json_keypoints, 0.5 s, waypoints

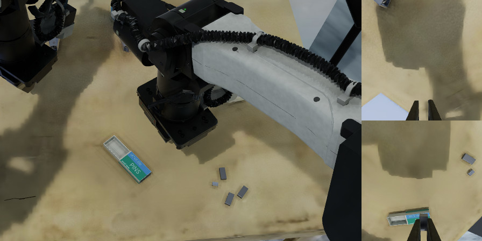R 334 -98 82, 5 -7 -100, -86 -50 -1, 8. L 437 123 61, 4 -2 -100, -62 -79 0, 11. Camera -2 8 703, 49 -16 -85, -8 -99 14
{"right": {"points": [328.0, -89.7, 201.7, 345.9, -90.9, 82.2, 322.0, -104.9, 82.0]}, "left": {"points": [432.4, 126.0, 180.7, 427.2, 110.7, 60.8, 446.7, 135.4, 60.9]}}

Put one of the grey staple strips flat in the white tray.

{"right": {"points": [337.6, -6.3, 195.6, 348.1, 3.4, 76.0, 331.8, -9.7, 75.4]}, "left": {"points": [432.5, 126.0, 180.7, 427.8, 111.4, 60.8, 446.1, 134.6, 60.9]}}
